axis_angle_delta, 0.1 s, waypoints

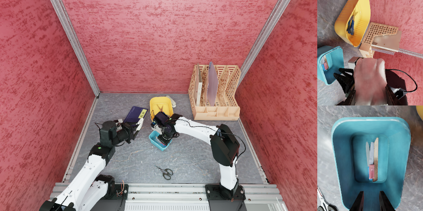R 269 10 74, 10 12 -99, 78 -63 0, 22. L 279 160 216, 68 -67 -31, 35 -8 93, 37. Camera -125 58 885, 64 -1 -77, 0 -100 2

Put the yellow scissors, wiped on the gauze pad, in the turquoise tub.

right position: -0.3 -3.5 4.0; rotation: 0.13 -0.18 -0.98 5.8; gripper: 2.1
left rotation: -0.35 0.15 -0.93 0.9; gripper: 0.0
